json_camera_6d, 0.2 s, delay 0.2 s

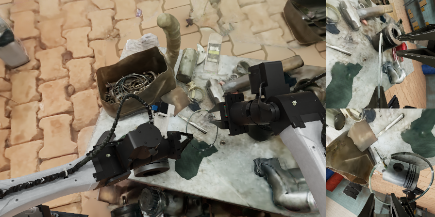R 139 22 602, -51 10 85, 14 99 -4, 25. L 73 81 604, 81 -18 55, 55 -6 -83, 2. Camera 776, 0 -45 -89
{"right": {"position": [0.139, 0.022, 0.602], "rotation": [0.847, -0.096, 0.522, 0.136, 0.990, -0.039], "gripper": 0.025}, "left": {"position": [0.073, 0.081, 0.604], "rotation": [-0.187, -0.981, -0.048, 0.549, -0.064, -0.834], "gripper": 0.002}}

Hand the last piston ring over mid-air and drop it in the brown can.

{"right": {"position": [0.163, 0.088, 0.552], "rotation": [0.836, -0.114, 0.536, 0.155, 0.987, -0.032], "gripper": 0.026}, "left": {"position": [0.016, 0.007, 0.577], "rotation": [-0.113, -0.993, 0.038, 0.632, -0.101, -0.769], "gripper": 0.000}}
